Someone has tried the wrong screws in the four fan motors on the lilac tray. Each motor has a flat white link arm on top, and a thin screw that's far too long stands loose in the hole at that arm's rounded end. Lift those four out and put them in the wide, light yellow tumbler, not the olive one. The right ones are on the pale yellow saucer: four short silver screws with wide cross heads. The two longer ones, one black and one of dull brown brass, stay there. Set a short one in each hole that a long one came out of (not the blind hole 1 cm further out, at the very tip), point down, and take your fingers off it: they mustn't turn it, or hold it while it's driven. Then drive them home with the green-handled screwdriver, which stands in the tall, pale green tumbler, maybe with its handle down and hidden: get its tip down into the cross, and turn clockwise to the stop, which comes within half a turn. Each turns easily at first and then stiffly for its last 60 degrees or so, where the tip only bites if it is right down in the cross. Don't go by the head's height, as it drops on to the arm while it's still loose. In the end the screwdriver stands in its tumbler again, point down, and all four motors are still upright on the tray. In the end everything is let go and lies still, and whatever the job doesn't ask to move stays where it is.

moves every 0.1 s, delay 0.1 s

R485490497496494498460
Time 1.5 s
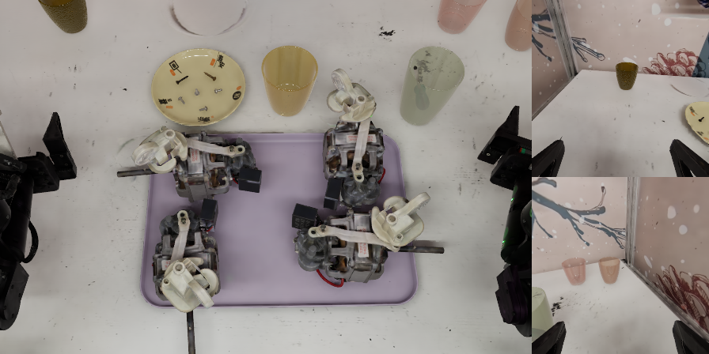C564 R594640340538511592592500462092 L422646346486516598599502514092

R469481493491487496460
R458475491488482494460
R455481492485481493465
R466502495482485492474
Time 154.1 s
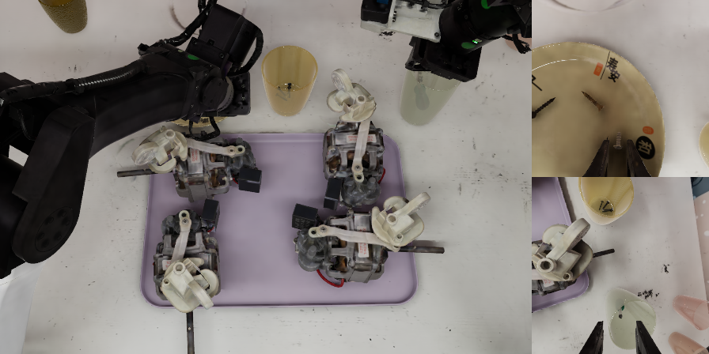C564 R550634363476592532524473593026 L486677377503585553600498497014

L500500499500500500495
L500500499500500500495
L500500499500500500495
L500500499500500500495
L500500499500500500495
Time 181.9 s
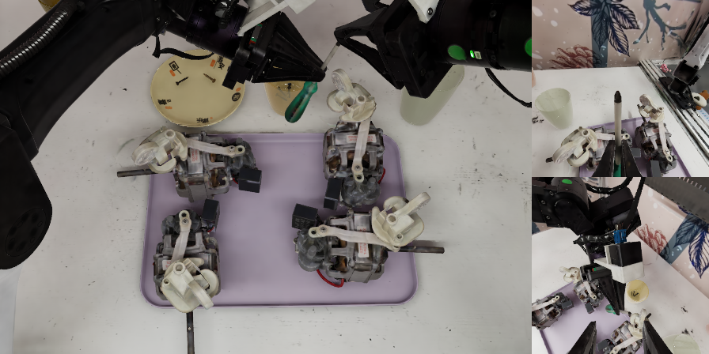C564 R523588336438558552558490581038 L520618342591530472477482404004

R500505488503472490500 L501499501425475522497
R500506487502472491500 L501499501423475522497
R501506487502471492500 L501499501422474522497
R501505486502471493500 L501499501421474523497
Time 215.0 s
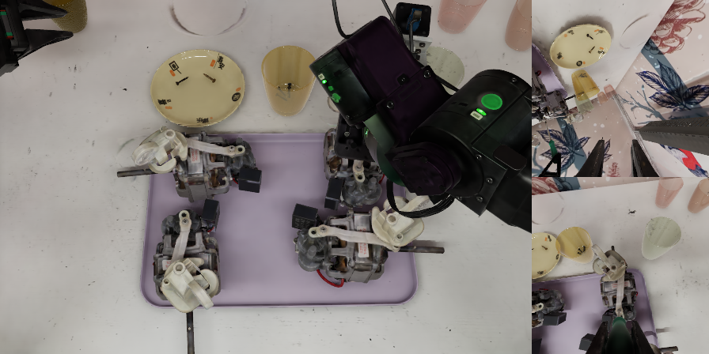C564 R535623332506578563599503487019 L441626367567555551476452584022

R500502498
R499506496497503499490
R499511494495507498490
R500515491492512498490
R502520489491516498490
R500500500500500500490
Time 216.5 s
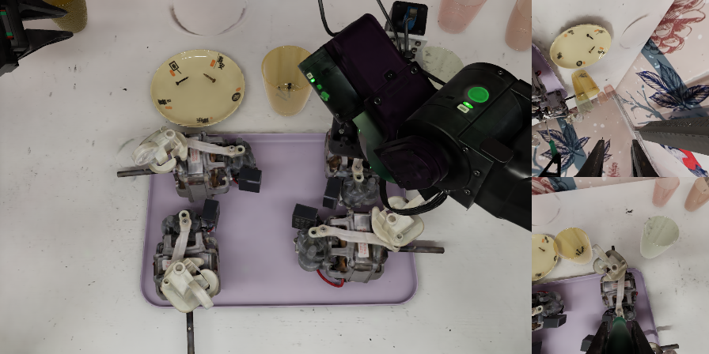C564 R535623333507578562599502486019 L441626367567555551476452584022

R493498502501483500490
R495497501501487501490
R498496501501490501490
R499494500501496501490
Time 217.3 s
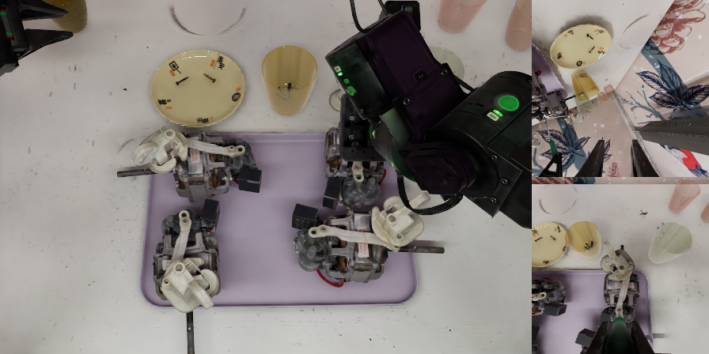C564 R535622333499579562600501500019 L441626367567555551476452584022

R501479496498497499490
R492480501496490499490
R485482506494484498490
R480487507492479497490
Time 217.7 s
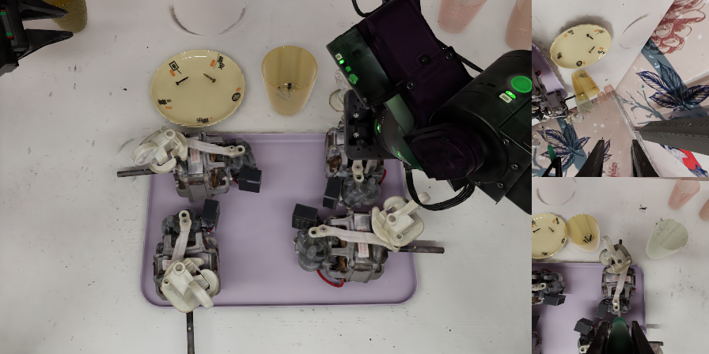C564 R534619331499582557600498505019 L441626367567555551476452584022

R481491506491476497490
R481492503491474497490
R480491502491473498490
R480491500492473500490
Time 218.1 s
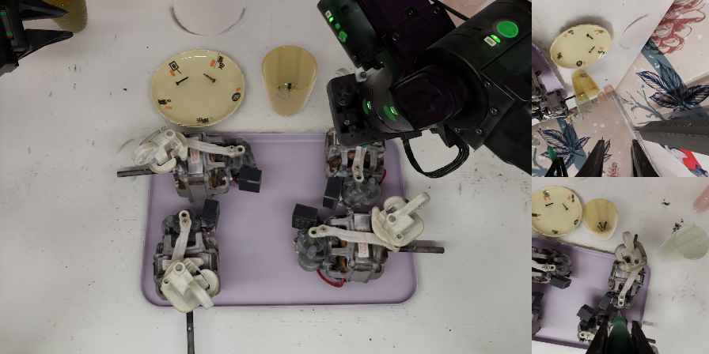C564 R530619333493589544597495525019 L441626367567555551476452584022

R480492499492472501490
R481492497492472502490
R481491497493471504490
R481491496493471505490
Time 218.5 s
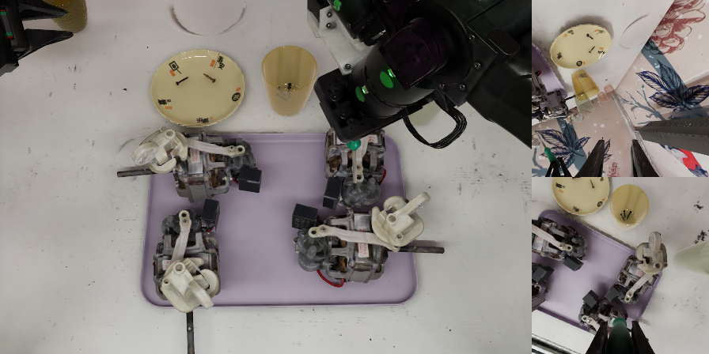C564 R525620333486594531587497549019 L441626367567555551476452584022

R482491494494471507490
R482491493494470508490
R483491492495470510490
R484489491496470512490
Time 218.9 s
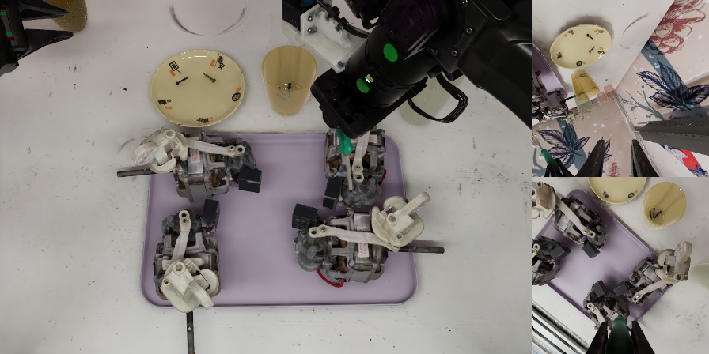C564 R522621332477596516572506569019 L441626367567555551476452584022

R485489490496470513490
R485487489497470515490
R486487489498471517490
R488487488499471518490
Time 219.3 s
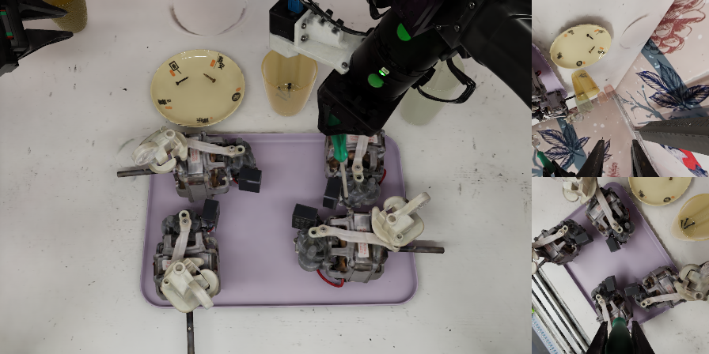C564 R520621329467594501551517584019 L441626367567555551476452584022

R489486487500472520490
R490486486501473522490
R491486486502473523490
R493491486502477521490
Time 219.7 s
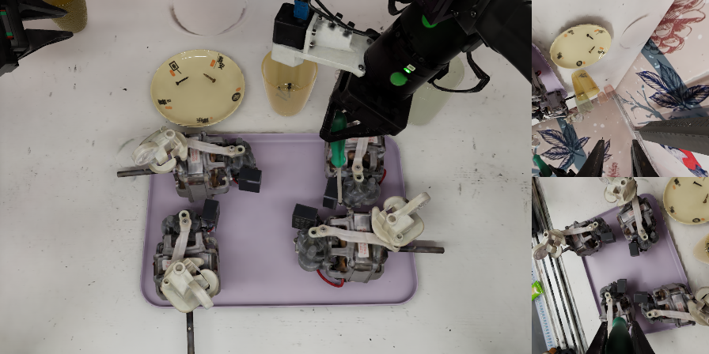C564 R519619327454588490527525593019 L441626367567555551476452584022

R494492487503481519490
R494495488503487515490
R494493491503492512490
R495490493504496509490
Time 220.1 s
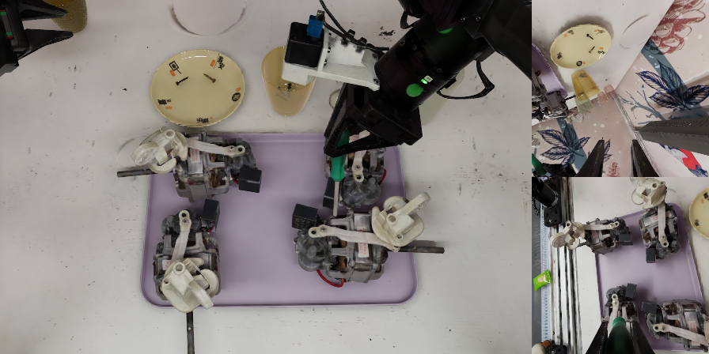C564 R520622323447582479510530595019 L441626367567555551476452584022

R495487495505498508490
R496485496505498508490
R495484497505498508490
R495484498505499508490
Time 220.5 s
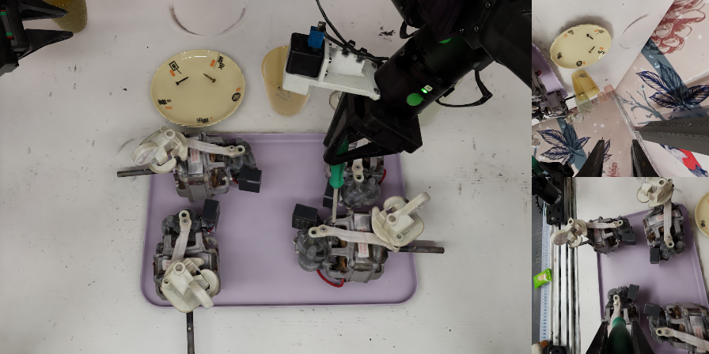C564 R520624322447582478508530595019 L441626367567555551476452584022

R495484498504499507490
R495484499504499507490
R495483499504499507490
R496485499504499506490
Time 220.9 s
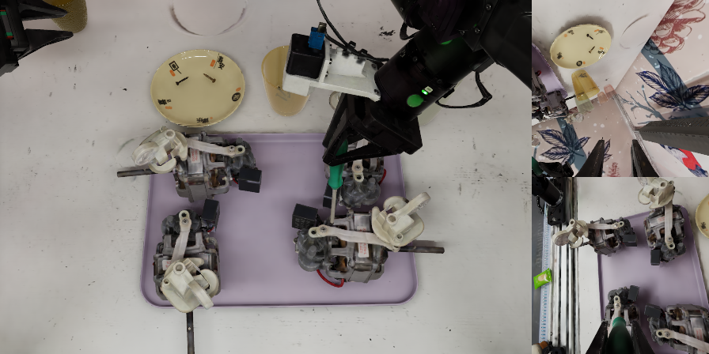C564 R519623322445581478507530595019 L441626367567555551476452584022

R497488500503499505490
R498493501502500503490
R499498502
R499500502
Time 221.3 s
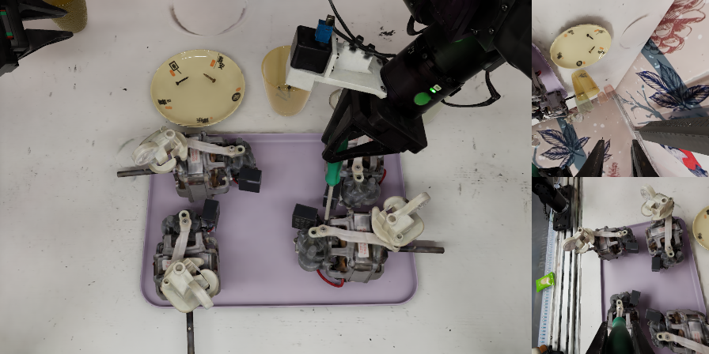C564 R519620321442579480505528596019 L441626367567555551476452584022

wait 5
R500501500
R500502499499500499490
R499503498
R499505498498499499490
R499506497
R500507497497499498490
R499508496497499498490
R499509496497499498490
R499509496497499498490
R499510495496499498490
R499510495496499498490
R499510495496499498490
R499510495496499498490
R499510495496499498490
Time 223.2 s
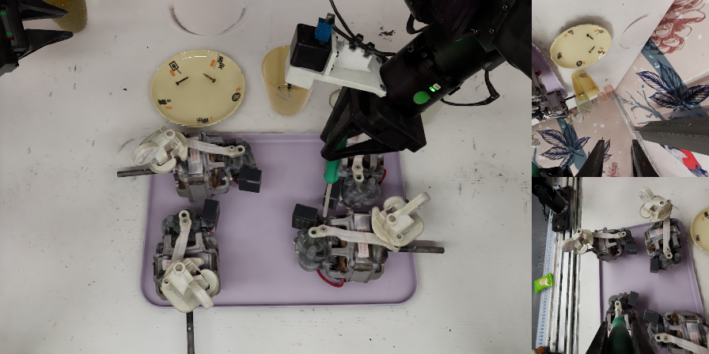C564 R518620321441579480505527596019 L441626367567555551476452584022

R499509496497499498490
R499507498498499498490
R500505499
R500504501
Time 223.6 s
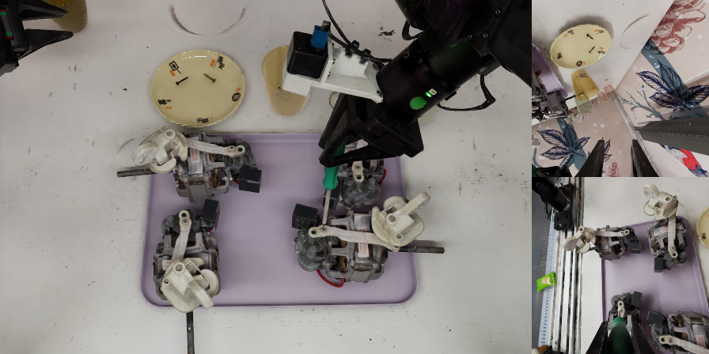C564 R518621320442579479504529596019 L441626367567555551476452584022

R501503501
R501502501
hold
hold
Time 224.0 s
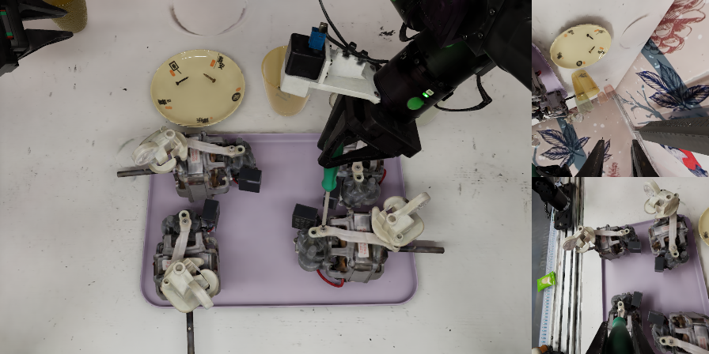C564 R518622320442579478504530595019 L441626367567555551476452584022

hold
R500502501500500499490
R500504502499500499490
R499506502498500499490
R499507503
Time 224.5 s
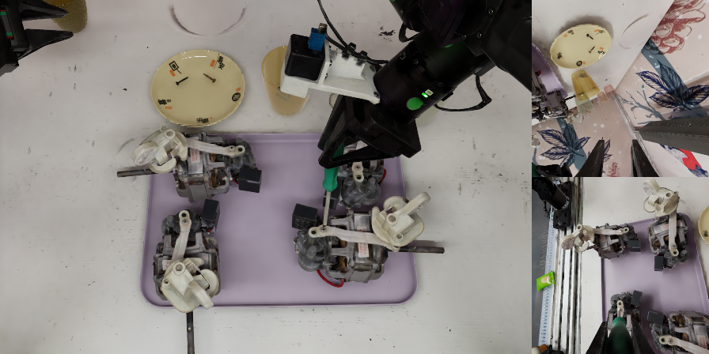C564 R518623321443579477504530595019 L441626367567555551476452584022

R499507502498500499490
R499506502498500499490
R500500500500500500490
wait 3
R499500501
R498499502501500501490
R498500505503499502490
R497500507505499502490
R497500505507494503490
R497499504509489504490
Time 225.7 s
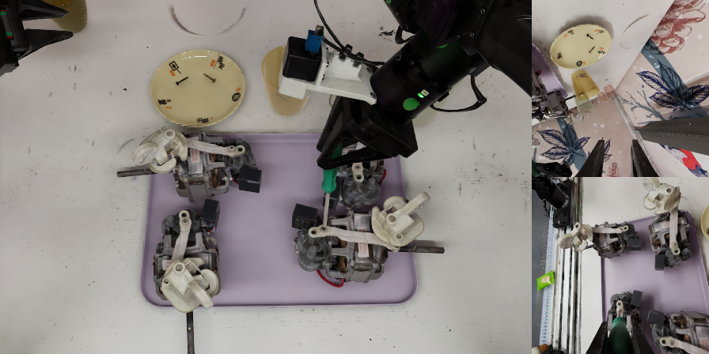C564 R518624321444579476504531595019 L441626367567555551476452584022

R497499503511485505490
R497500504512484506490
R496501508512486505490
R495501512512488505490
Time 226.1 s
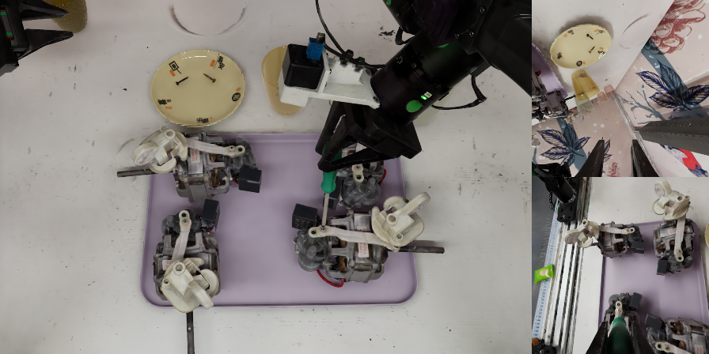C564 R518623320443578474493526596019 L441626367567555551476452584022

R495503516507499502490
R496503519503510499490
R498501518498519496490
R500500515494524495490
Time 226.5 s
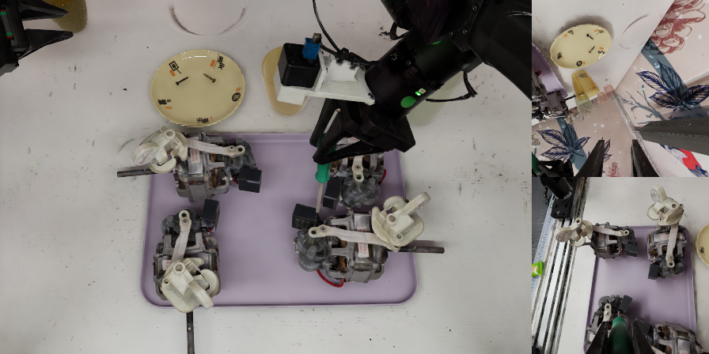C564 R516625323443579478492521597019 L441626367567555551476452584022

R502499515493526495490
R503497515494526495490
R502493508500511499490
R501490499506497502490
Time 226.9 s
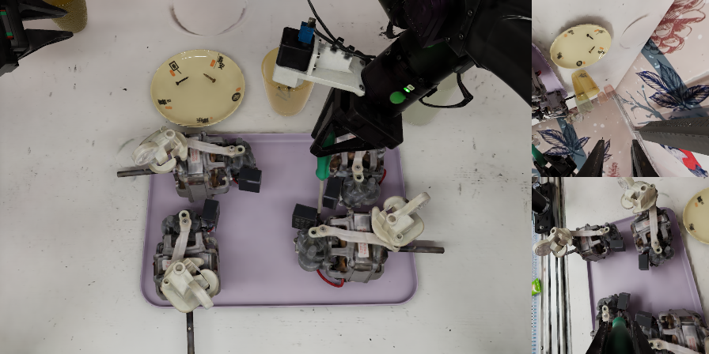C564 R517628327444581483515530594019 L441626367567555551476452584022

R504490495511486503490
R507491494514479502490
R511493490512477501490
R514495488510477499490
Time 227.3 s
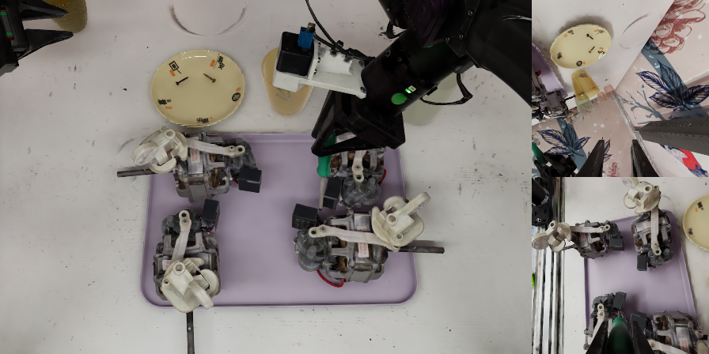C564 R517628327445582483504523597019 L441626367567555551476452584022

R510495497505492498490
R505495505501506498490
R498493513497517500490
R494490518496524502490
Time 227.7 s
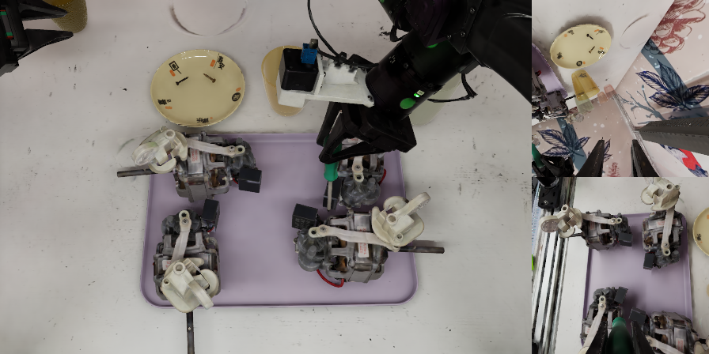C564 R518627325448583481496520598019 L441626367567555551476452584022

R494490513495522502490
R496491508495518502490
R501491501501504502490
R503491496506492502490
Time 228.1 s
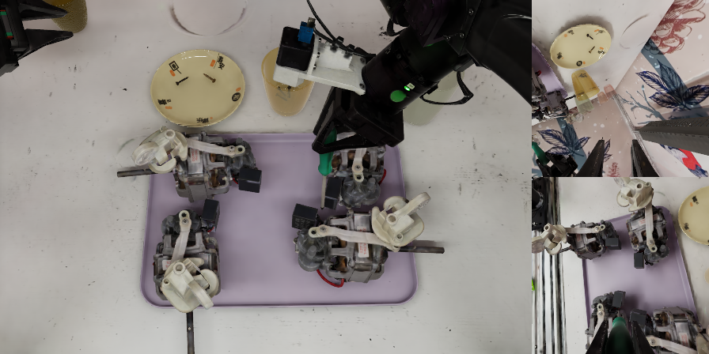C564 R517628328446583485513526596019 L441626367567555551476452584022

R505491490505489502490
R505491487502490502490
R505491486500492502490
R504491486499494502490
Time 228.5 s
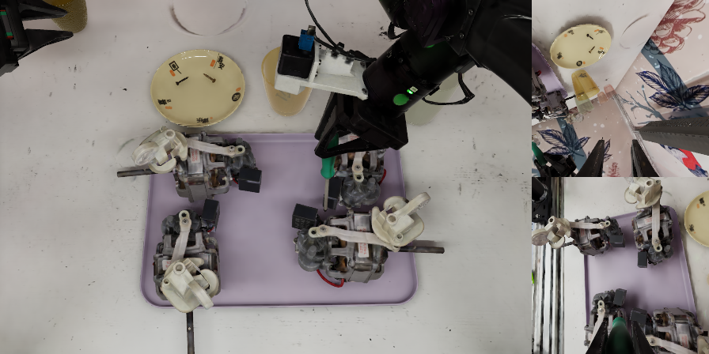C564 R518628326447583482506525597019 L441626367567555551476452584022

R503491487498495502490
R503491488498496502490
R503492487494502500490
R504493486490508498490
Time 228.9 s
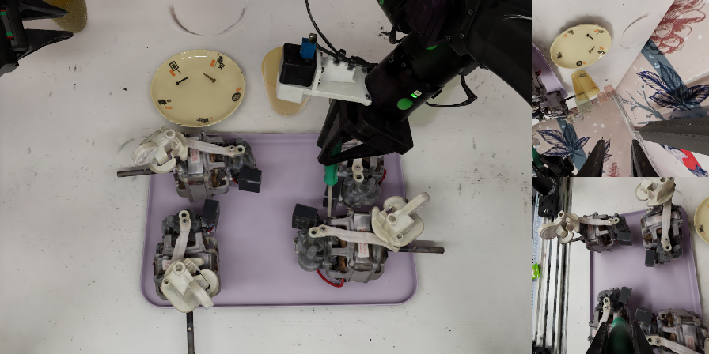C564 R518628324447582479502526597019 L441626367567555551476452584022

R504494487491508498490
R503494488493506498490
R503494490495504499490
R504493491496502499490
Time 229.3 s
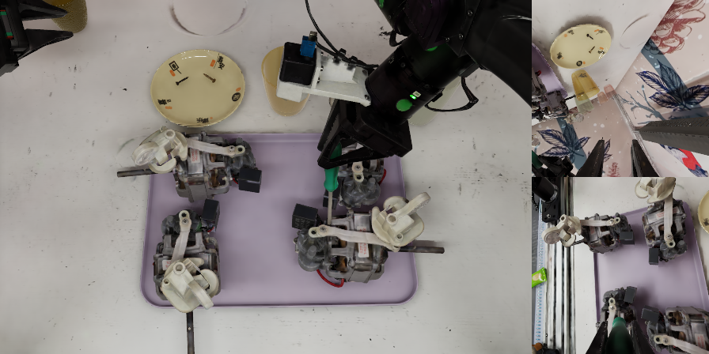C564 R518628323447582477507531595019 L441626367567555551476452584022

R504493492497502500490
R504493492
R504494493
R503494493
R503494493
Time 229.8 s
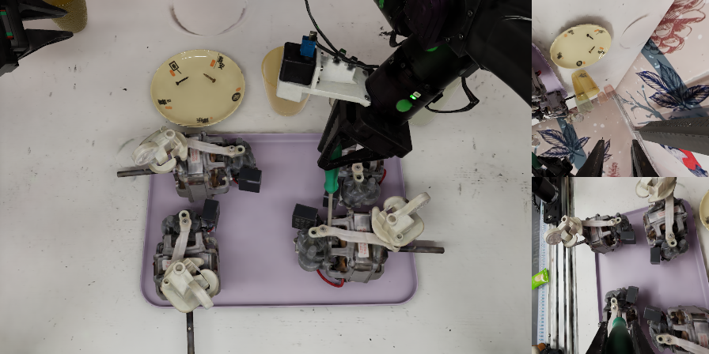C564 R518628323447582477508532595019 L441626367567555551476452584022

R503496493
R502498494497500500490
R501500494497500500490
R499501495497500500490
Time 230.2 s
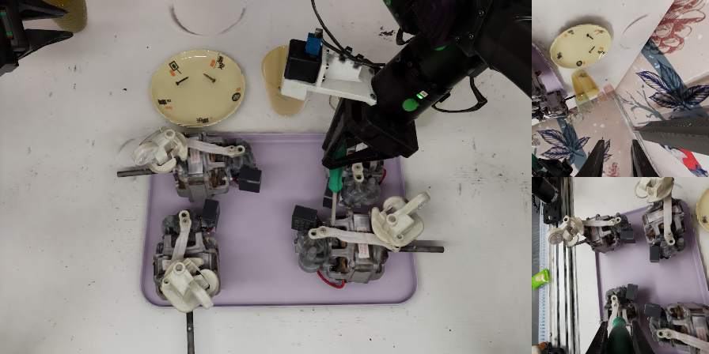C564 R520626322447582478509531595019 L441626367567555551476452584022

R499501496
R498501496
R498501497
R498501498
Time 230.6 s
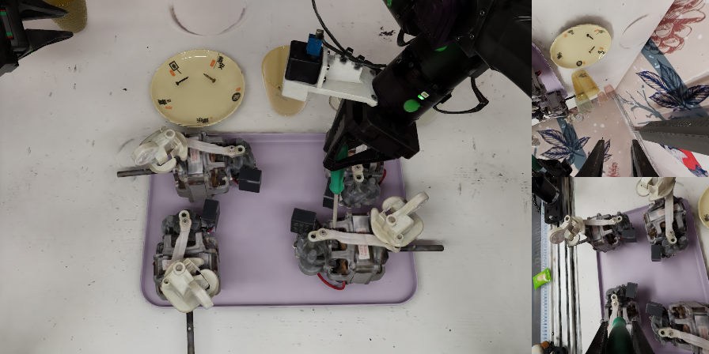C564 R520626322448582478510532594019 L441626367567555551476452584022

R498501498
R498501498
R498501498
R498501499
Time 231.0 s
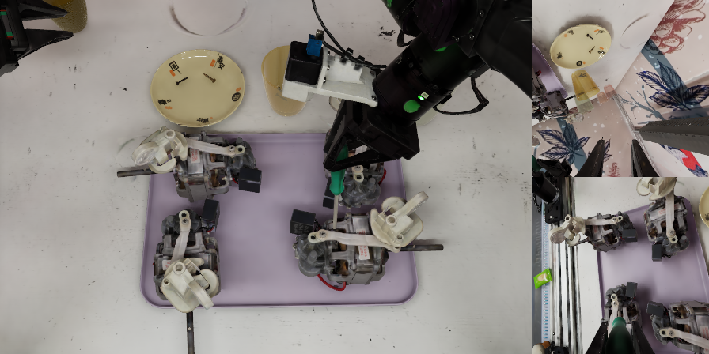C564 R520626321448582477510532594019 L441626367567555551476452584022

hold
hold
R498500501
R498500501
